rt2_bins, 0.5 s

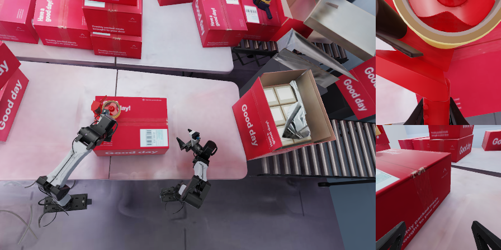R 333 -337 153, 79 57 -23, 57 -82 -8, 90. L 331 103 263, 41 -3 -91, -22 -97 -6, 30. Camera -9 -23 1415, 29 -25 -92, -8 -97 24

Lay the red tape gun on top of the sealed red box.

0 150 127 120 136 117 136 14 127 95 107 133 145 98 255
